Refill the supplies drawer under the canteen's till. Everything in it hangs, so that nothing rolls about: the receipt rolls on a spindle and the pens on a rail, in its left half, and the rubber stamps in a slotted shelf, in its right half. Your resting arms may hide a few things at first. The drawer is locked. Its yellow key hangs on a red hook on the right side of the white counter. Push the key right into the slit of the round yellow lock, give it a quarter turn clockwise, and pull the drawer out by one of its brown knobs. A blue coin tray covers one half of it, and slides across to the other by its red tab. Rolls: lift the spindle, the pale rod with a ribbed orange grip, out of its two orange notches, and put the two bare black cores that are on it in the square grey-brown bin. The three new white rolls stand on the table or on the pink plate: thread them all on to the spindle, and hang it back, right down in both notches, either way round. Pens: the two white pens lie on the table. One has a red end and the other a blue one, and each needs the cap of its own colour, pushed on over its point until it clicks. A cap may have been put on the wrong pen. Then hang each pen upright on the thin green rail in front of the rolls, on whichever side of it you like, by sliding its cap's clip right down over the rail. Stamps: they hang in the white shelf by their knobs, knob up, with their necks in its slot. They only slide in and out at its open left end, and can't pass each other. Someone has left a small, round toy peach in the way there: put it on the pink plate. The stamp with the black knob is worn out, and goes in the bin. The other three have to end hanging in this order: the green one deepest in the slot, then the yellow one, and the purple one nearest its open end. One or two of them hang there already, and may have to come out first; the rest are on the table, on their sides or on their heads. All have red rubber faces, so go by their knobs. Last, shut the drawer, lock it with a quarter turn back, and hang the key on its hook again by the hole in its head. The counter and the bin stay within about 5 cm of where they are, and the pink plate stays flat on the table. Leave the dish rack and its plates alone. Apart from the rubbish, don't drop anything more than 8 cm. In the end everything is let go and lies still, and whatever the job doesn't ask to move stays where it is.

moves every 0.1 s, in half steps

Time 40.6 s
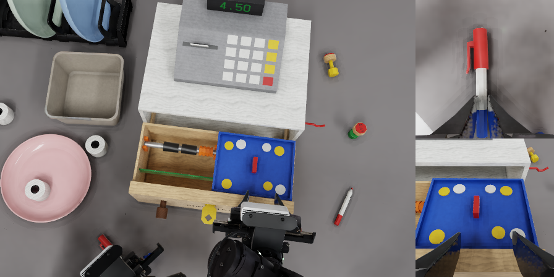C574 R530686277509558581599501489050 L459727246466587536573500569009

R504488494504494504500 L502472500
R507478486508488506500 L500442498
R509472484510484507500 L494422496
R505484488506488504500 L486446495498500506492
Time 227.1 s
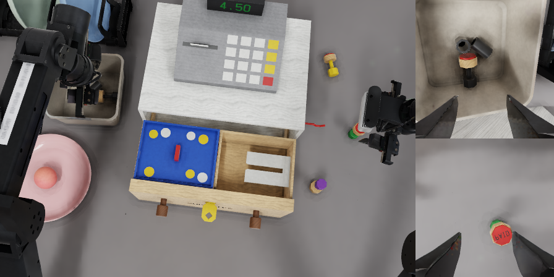C574 R589707315473596508524498597049 L445700339502597525504475597045

R517510511496502496500
R514512509496502496500
R514512507496502496500
R514512509494502496500
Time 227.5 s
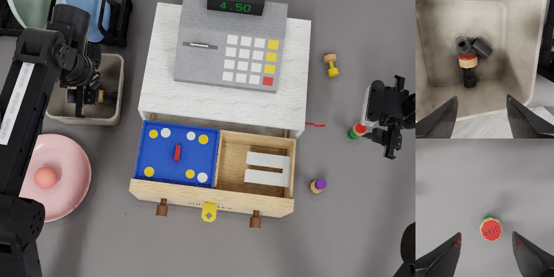C574 R591707317474596509525498597049 L445700339502597525504475597045

R514512507494504496500
R512512503494502498500
R510512499
R506512498
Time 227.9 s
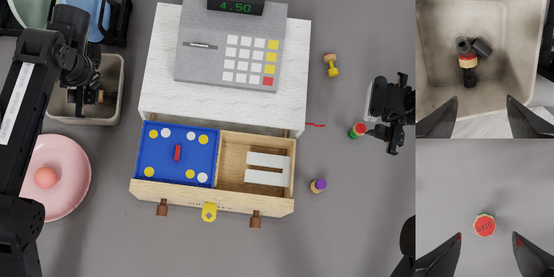C574 R592707319475596508526499596049 L445700339502597525504475597045

R504512496
R504510496
R502510498
R502510498
R504508498
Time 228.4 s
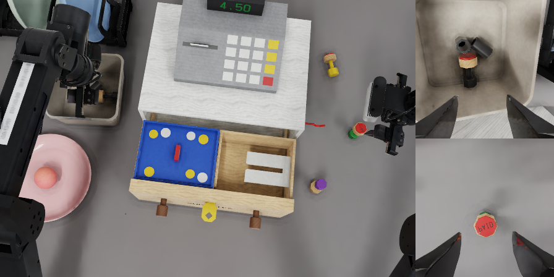C574 R592708318475596507526500596049 L445700339502597525504475597045

R502504498
hold
hold
R500518500500490498500
R500532500500480498500
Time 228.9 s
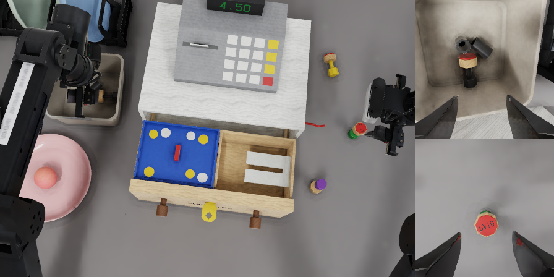C574 R593710318475597505524501597049 L445700339502597525504475597045

R500528500500484500500
R498524502502490500500
R494520502
R494520504
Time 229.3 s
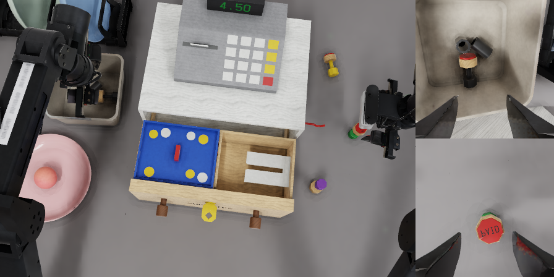C574 R593715318475597503518501598049 L445700339502597525504475597045

R496514506
R494512506
R494512504502498500500
R494512502
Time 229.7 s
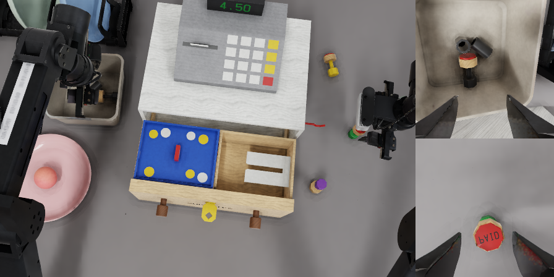C574 R592718318475597504518501598049 L445700339502597525504475597045

R496512502
R496508502
R498502504502498500460
R498500502502498500460
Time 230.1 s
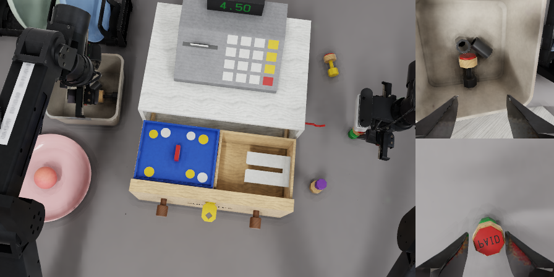C574 R592719318475597504517500598032 L445700339502597525504475597045

R498500502500498500465
R498500502500498500473
R498500500500498500473
R498500500500500500473
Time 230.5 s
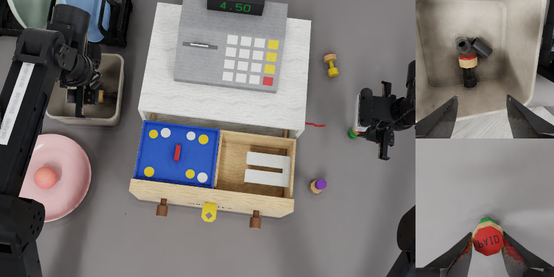C574 R592719318475597504517500599028 L445700339502597525504475597045

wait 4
R494470498502500506490 L514484493506506494500
R490440495503502512490 L527470485509514487500
R486420495503504516490 L535456484515520483500
R473416487505508528490 L545450482519526479500
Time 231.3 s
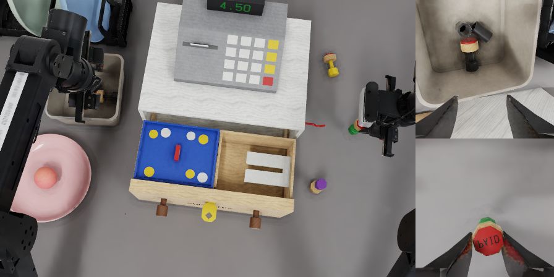C574 R589710318469595505517500599028 L449696335511595529509470595045

R465422480506510538490 L555450475521530475500
R457424478508512546490 L565448473523532473500
R449426479508514546490 L567448473523532473500
R443430477508514546490 L567452473523532475500
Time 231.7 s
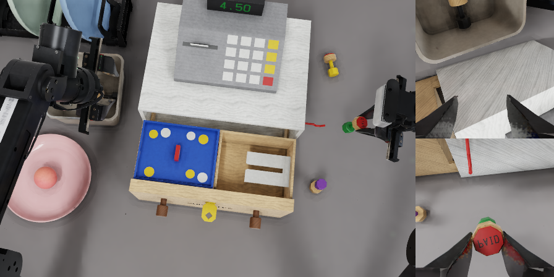C574 R582698314447584512524501597028 L460687328533588536519457588045

R443432477508514546490 L565452471523532475500
R463454488508510532490 L543466484517522483500
R463454490508510530490 L543466484517522483500
R455450484510512536490 L551464477521526481500
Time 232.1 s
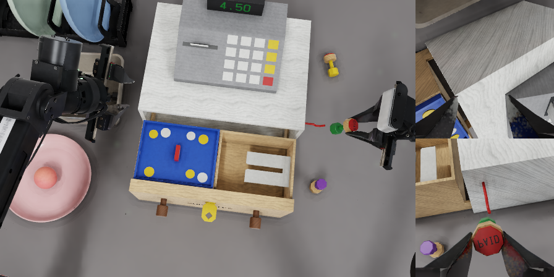C574 R573690310432571518530504595028 L468682323548580537525447581045

R463456490507508528490 L543466482517520483500
R461452490510508530490 L547462482519522481500
R453452482510510536490 L553462475521524479500
R463456488508510530490 L543466482517520483500
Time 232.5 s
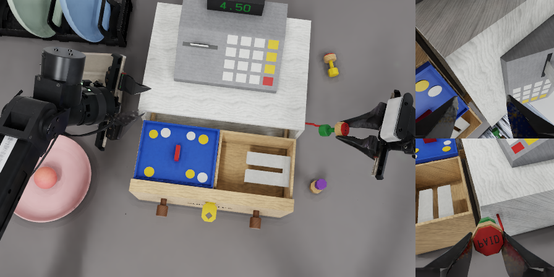C574 R566683307421556525535507593028 L477677318561570537528437572045

R461454490510510532490 L545462482519522481500
R451454485510512536490 L553462475521526479500
R461458488509508528490 L543466478517522483500
R462452492512508529490 L547460478519522481496
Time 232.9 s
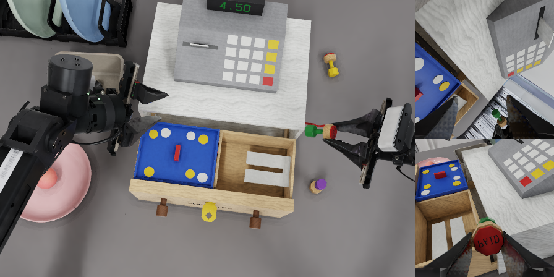C574 R558677304414540532539510592028 L485673314573560533530429564044

R453452482510510536490 L553460473521524477500
R465456490509508528490 L543464480519520481500
R462450492512506529490 L545460478519522481500
R453454484508510536490 L551458471521524477500
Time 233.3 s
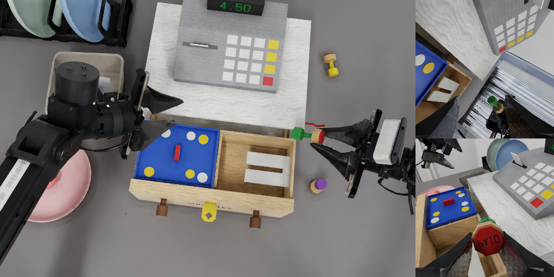C574 R550673300411523538542516589028 L493669309582549528529421554042

R465454490509508528490 L543464476517520481500
R464442492514508529490 L547460474519522479500
R455446482512510535490 L553456471521524477500
R467450488511508527490 L541462476517520481500
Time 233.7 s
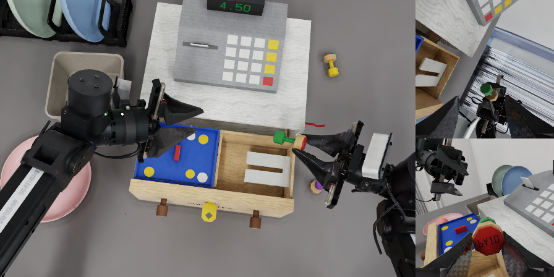C574 R541668296409505542542521588028 L502665304591537520525414543042

R473442489513510525490 L539462476517520481500
R471452487509514528490 L537466478517518481500
R467456486509512528490 L541464474517520481500
R486462493509510518490 L527472483513514487500
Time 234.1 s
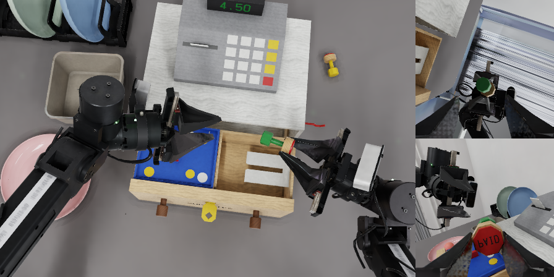C574 R535662294412491546543525587028 L509660299595527513521408534042

R492466494509510516490 L519478487511512489500
R490470495509508516490 L519480487509512489500
R488468493509508516490 L521480485509512487500
R492472496509508514490 L519480487509510489500
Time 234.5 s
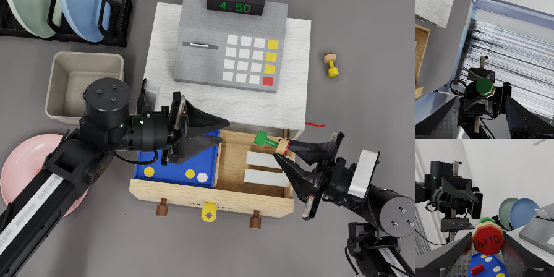C574 R532659292414483548543526586028 L512658297597522508518406530042

R494476496507508512490 L516482491510508491500
R496476496507506512490 L514482491510508491500
R496476496507506510490 L514482491510508491500
R496476496507506510490 L515484489508510492500
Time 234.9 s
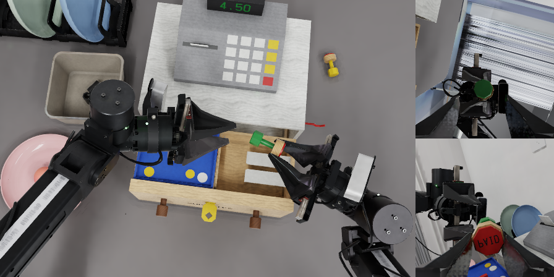C574 R530657292416478549543528586028 L514657296598518506516405526042

R498480498506506508490 L512486491506508494500
R504482498506506506490 L506488494506504494500
R506484500506504504490 L502488496506504496500
R506486500504504504490 L502488498506504496500
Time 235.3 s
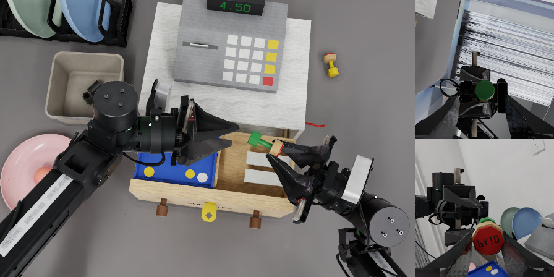C574 R529657291417476550543528586028 L515657295599517504515405526042

R506484500506504504490 L500488498506504498500
R506486500504504504490 L500490498506502498500
R504490498 L500494498
R502494500 L500496500
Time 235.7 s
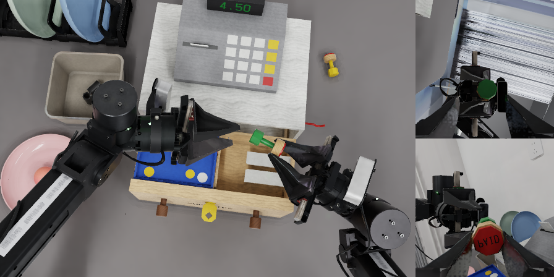C574 R530655291418474551544528585028 L515656295599516504515404525042

L500496500
hold
hold
L516498499
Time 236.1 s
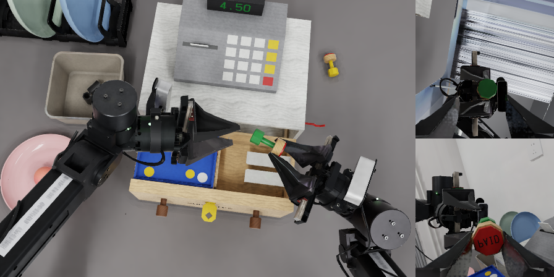C574 R530655291418474551544528585028 L516655295599516503514404523042

L528498501
L532502504
L528506505
L520504507
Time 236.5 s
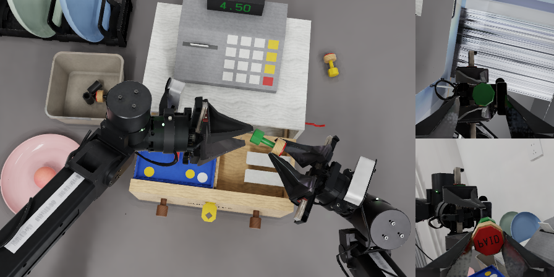C574 R530655291418474551544528585028 L521655295599515503514404522042

L518504505
L518504505
L518506505
L518504505
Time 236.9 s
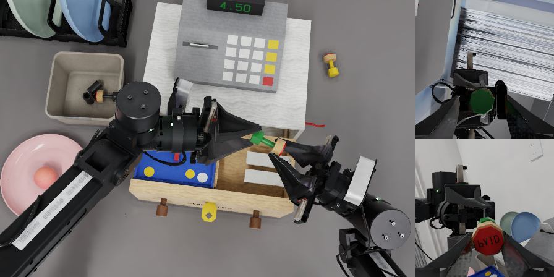C574 R530655291418474551544527585028 L524655295599515503514404522042

L514504503
L508504504498498500460
L502504504498498500460
L502506504498498500473
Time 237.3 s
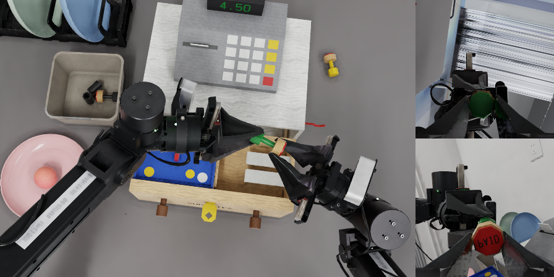C574 R530655291418474551545527585028 L525655295599515503514403522023

L502506504498498500478
L502506504498498500478
L502504504498498500478
L500504504
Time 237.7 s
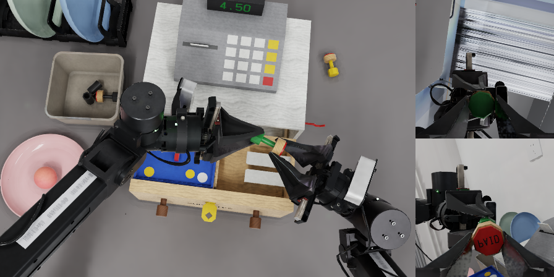C574 R530655292418474551545528585028 L525655295599515503514403522023

L500504504
L500504502
hold
hold
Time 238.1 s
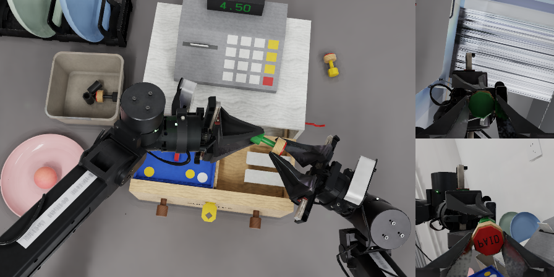C574 R530655292418474552545528585028 L525655295599514503513404523023

R500500498502498498518
R500500498502498498518
R500500498502500500515
L500498496
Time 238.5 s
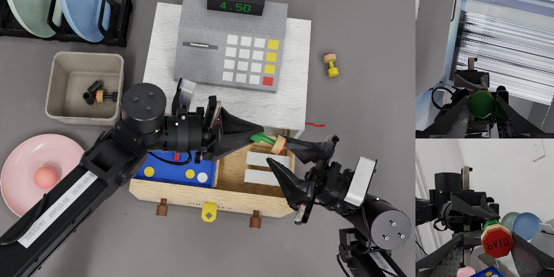C574 R530655291418474550544527586045 L525656296599515505514404523023

L500496496
R502504502 L500496496
R502504502 L500496496
L500496496
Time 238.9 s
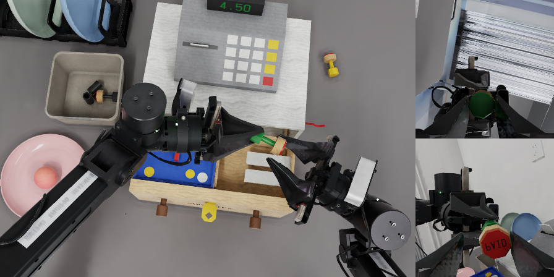C574 R530655291418473551544527586045 L525656296599515504514404523023

hold
hold
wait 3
R523510487 L498504500508506504490
R549520471498500498500 L498510500516512507490
